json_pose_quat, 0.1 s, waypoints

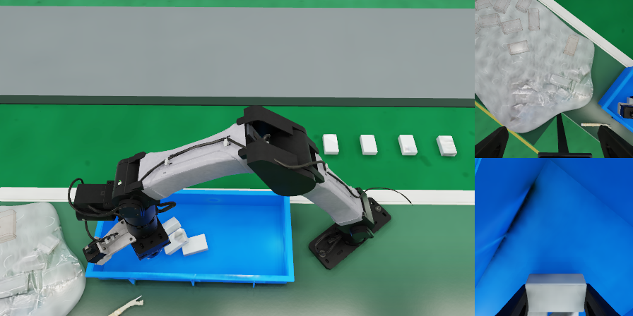R 240 69 29, 1 13 -99, 100 -6 0, 54. L 275 354 295, 44 0 -90, 1 -100 0, 92. Camera -88 72 800, 42 -32 -85, -60 -80 0
{"right": {"position": [0.240, 0.069, 0.029], "rotation": [0.044, -0.725, -0.686, -0.047], "gripper": 0.054}, "left": {"position": [0.275, 0.354, 0.295], "rotation": [0.000, -0.974, -0.005, -0.226], "gripper": 0.092}}

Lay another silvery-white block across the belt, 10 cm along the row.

{"right": {"position": [0.243, 0.048, 0.109], "rotation": [0.043, -0.723, -0.688, -0.037], "gripper": 0.043}}
